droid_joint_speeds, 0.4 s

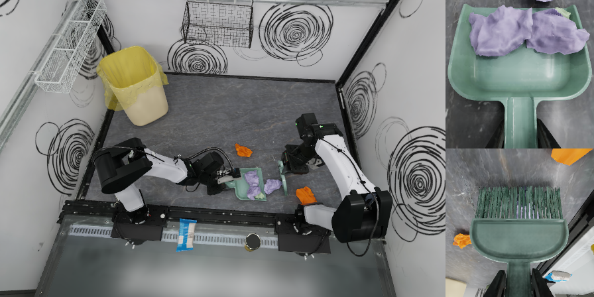R joints 10 70 55 -75 -18 92, 171 -220 143, -4 31 -95, -99 -15 0, 23. L joints -59 95 33 7 14 18, 140 -17 19, 8 -61 -79, -99 -14 1, 26. Camera -198 -13 945, 48 2 -88, 6 -100 1

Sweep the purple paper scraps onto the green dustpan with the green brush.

[0.57, 0.03, 0.04, 0.20, -0.26, 0.48, 1.00, 0.01, 0.01, 0.02, -0.03, 0.00, 0.02, 1.00]
